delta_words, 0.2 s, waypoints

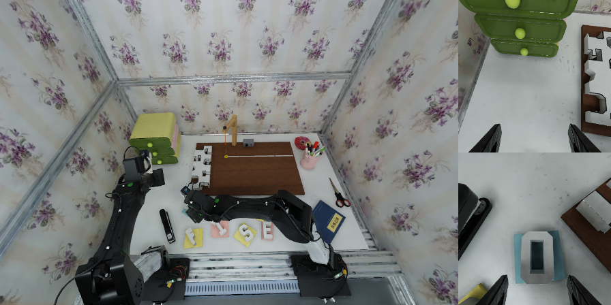R -167 798 347, -51 77 38, 61 1 79, 59. L -336 676 443, -12 70 70, 99 0 16, 67. Camera 866, -1 77 64, 100 2 0

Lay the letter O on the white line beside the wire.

R right 0 tipaway 0 open 1 L right 1 down 4 near 2 tipnear 1 open 1
